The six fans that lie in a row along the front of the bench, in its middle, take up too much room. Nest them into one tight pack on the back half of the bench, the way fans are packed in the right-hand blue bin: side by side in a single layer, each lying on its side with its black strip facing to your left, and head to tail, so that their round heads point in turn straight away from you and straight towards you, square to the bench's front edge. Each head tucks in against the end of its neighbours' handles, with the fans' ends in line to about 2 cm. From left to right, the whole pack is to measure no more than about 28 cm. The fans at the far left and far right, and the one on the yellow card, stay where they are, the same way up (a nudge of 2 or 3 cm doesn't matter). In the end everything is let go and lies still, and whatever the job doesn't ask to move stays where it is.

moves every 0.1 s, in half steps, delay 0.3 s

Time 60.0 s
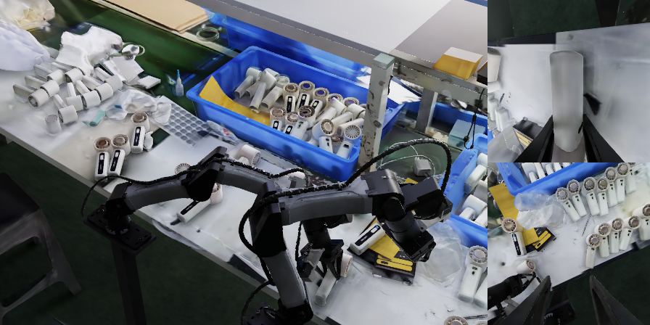C540 R602769486542588523547501412057 L562827513532586461425548546037

L493416512500464500490
L490390521499452498490
L490372529498444496490
L502354530497442488490
L500362540497440484490
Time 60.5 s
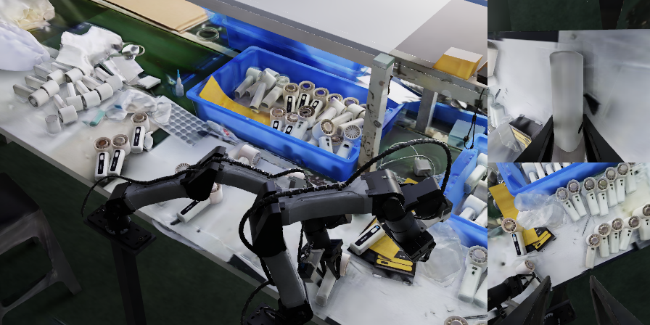C540 R602769486542588523547501412057 L559825514532589467418543537037

L490378552497440486490
L484400563497440486490
L490408570498440483490
L492416575497438481490
L494416579498438479490
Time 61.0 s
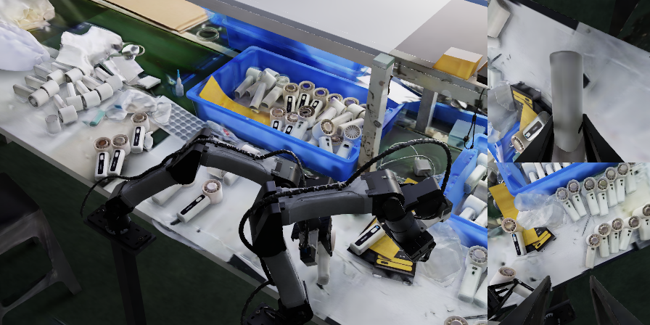C540 R602769486542588523547501412057 L554811523540590484409542505037

L496418587498436479490
L496418591497436477490
L495422589499436476490
L490426589500438478490
L489428586500438478490
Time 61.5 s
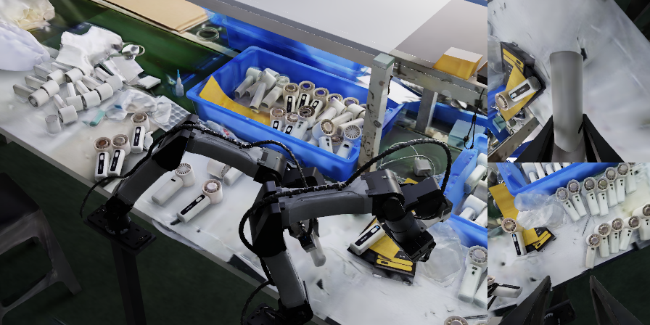C540 R602769486542588523547501412057 L547807537543590501413542474037

L488432588501438479490
L482434591501436479490
L479438593502436481490
L472442594503436483490
L472444594503438483490
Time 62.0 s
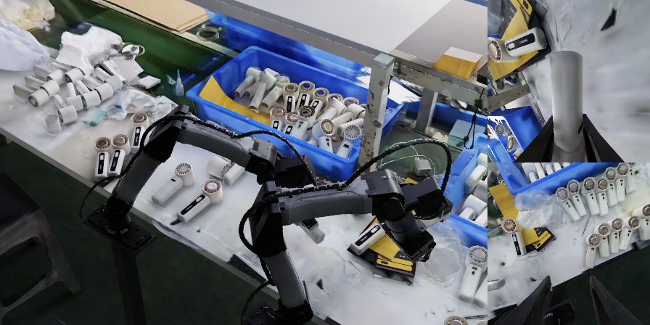C540 R602769486542588523547501412057 L543805549543589516427545449037

L468446594504438485490
L466446595504438485490
L465446593506436486490
L463448592506436486490
L461450593507436488490
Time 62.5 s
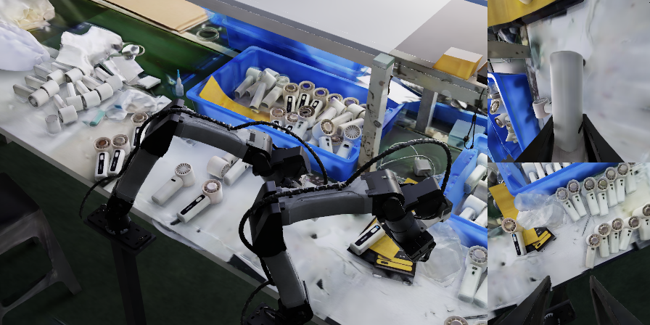C540 R602769486542588523547501412057 L537804565536588531450546427037

L462450595507438488490
L464450594509438487490
L468450594509438487490
L470454593509438487490
L469464591510438488490
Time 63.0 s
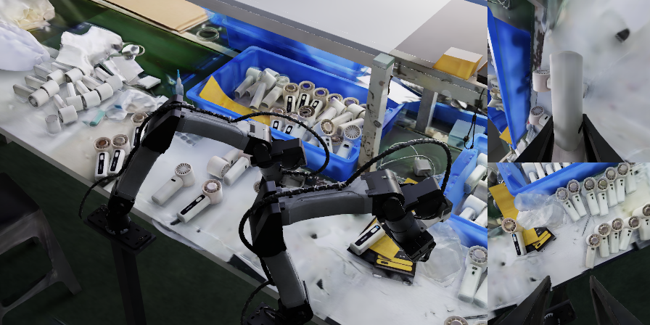C540 R602769486542588523547501412057 L528803581521588543483547413037

L464480591510438493490
L462492590510440497490
L461500588509440500490
L460500586511440499490
L462506581510440497490
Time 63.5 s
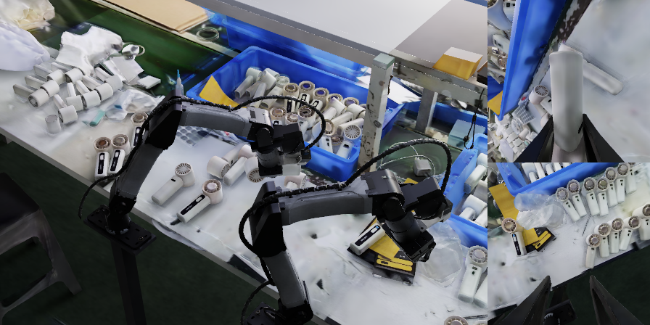C540 R602769486542588523547501412057 L523802595509587549514547413037

L462514577511440499490
L467524565509444500490
L473526553510450502490
L476520541510458502490
L481502529512470501490
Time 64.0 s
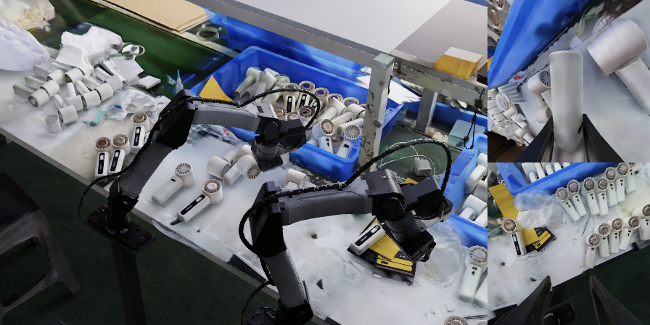C540 R602769486542588523547501412057 L518808608492587548545547424037

L484496526512476501490
L486492527512478501490
L487496529510480502490
L485500528509482505490
L484500526510482506490
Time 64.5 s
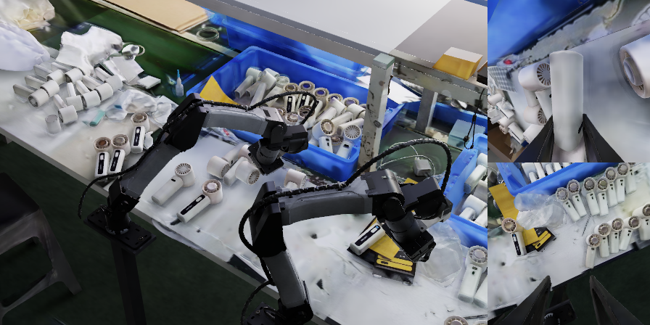C540 R602769486542588523547501412057 L516815611483587546559546434037

L485498523509484505490
L486496522509484505490
L485494523507486505490
L486490522507490505490
L486486518507494505490
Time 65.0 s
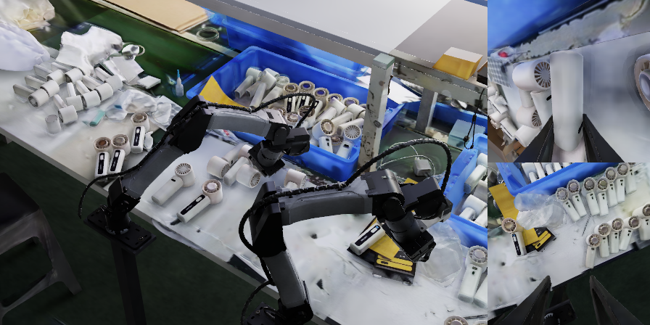C540 R602769486542588523547501412057 L515819613479587545566547441037

L487482515508496507490
L486482513506498508490
L487482515506498508490
L489482514506500508490
L489484514507500505490
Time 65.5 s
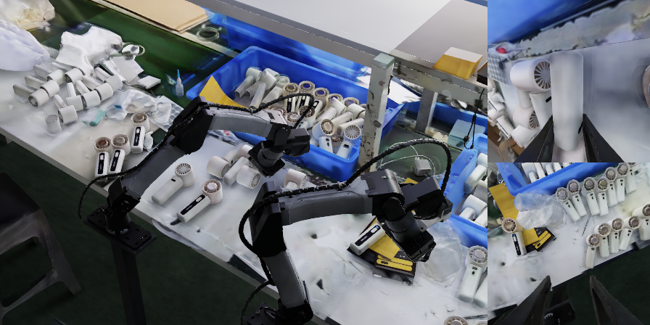C540 R602769486542588523547501412057 L515819613478587544568547443037

L490490512507500505490
L491494509
L495496504
hold
hold
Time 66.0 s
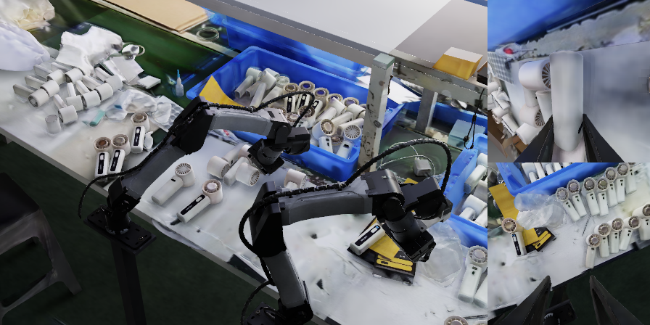C540 R602769486542588523547501412057 L514817615475585547567550445037

hold
hold
L497520499498500496490
L494534501500502496490
L492544502502502495490
L497530504502502490490
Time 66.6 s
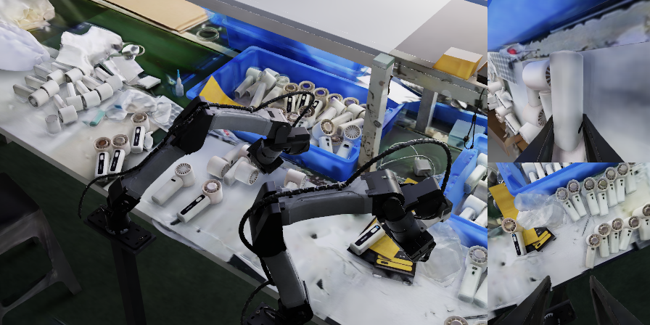C540 R602769486542588523547501412057 L513817615475584547566551445037

L503504512503504487490
L504494513502504486490
L498494514499502489490
L495496516499500489490
L493496517498500492490
